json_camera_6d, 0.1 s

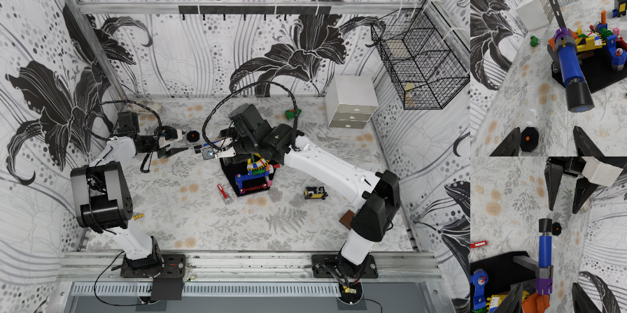R -35 -36 784, -57 0 82, -22 -96 -15, 49. L -183 -55 895, 83 -10 54, 19 98 -10, 50. Camera 903, -1 -52 -86
{"right": {"position": [-0.035, -0.036, 0.784], "rotation": [-0.789, 0.269, -0.553, -0.223, -0.963, -0.152], "gripper": 0.049}, "left": {"position": [-0.183, -0.055, 0.895], "rotation": [0.521, -0.186, -0.833, 0.187, 0.977, -0.101], "gripper": 0.050}}

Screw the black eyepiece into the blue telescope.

{"right": {"position": [-0.035, -0.036, 0.784], "rotation": [-0.788, 0.269, -0.553, -0.222, -0.963, -0.153], "gripper": 0.050}, "left": {"position": [-0.177, -0.036, 0.886], "rotation": [0.424, -0.538, -0.729, 0.210, 0.841, -0.498], "gripper": 0.051}}
